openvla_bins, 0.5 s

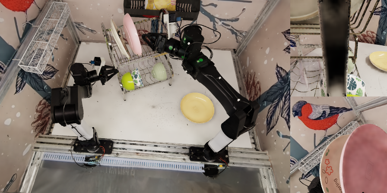R 10 -246 705, -88 -44 21, 38 -37 85, 47. L -155 -139 903, 94 -30 18, 35 83 -45, 18. Camera 951, 1 -47 -88

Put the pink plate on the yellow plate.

96 108 138 127 132 132 116 128 128 128 128 128 128 0
